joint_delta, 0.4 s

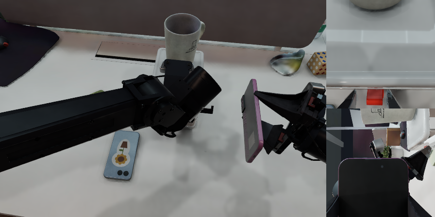R joints -6 79 39 42 -68 91, 352 -183 249, 48 88 0, -1 1 -100, 70. L joints -49 122 108 -43 -35 -39, 427 -25 136, 69 4 -72, 3 -100 -3, 26. Camera 74 -48 601, 58 8 -81, 14 -99 0

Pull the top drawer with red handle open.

R500500500500500500480 L498497492509503504474
